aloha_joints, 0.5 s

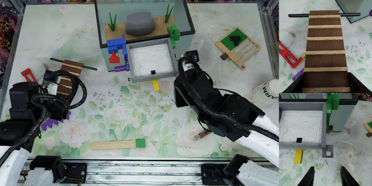R joints 47 68 63 -47 25 28, 263 -122 222, 69 14 -71, 19 -98 0, 45. L joints -1 45 36 -41 4 13, 240 290 137, 64 -8 -77, -23 -97 -9, 72. Camera -1 3 844, 34 2 -94, 1 -100 -2
[-0.011, 0.782, 0.625, -0.720, 0.071, 0.222, 0.76, 0.826, 1.190, 1.100, -0.814, 0.431, 0.483, 0.48]

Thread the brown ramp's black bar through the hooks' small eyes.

[0.002, 0.810, 0.770, -1.006, 0.384, 0.630, 0.33, 0.826, 1.190, 1.100, -0.814, 0.431, 0.483, 0.48]
